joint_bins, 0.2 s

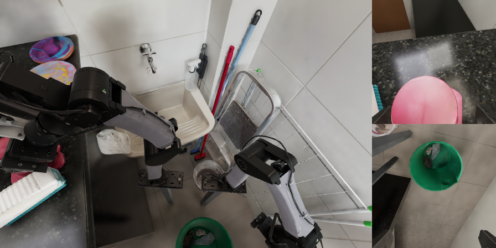R joints -143 86 52 -56 8 -91, -202 -279 267, -8 11 -99, -79 -61 -1, 92. L joints 104 81 142 -93 0 -1, -64 395 707, -22 81 -54, 97 26 0, 87. Camera -182 39 1055, 51 1 -86, 6 -100 2

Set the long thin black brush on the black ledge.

128 128 128 128 128 128 255 126 129 130 127 125 126 243
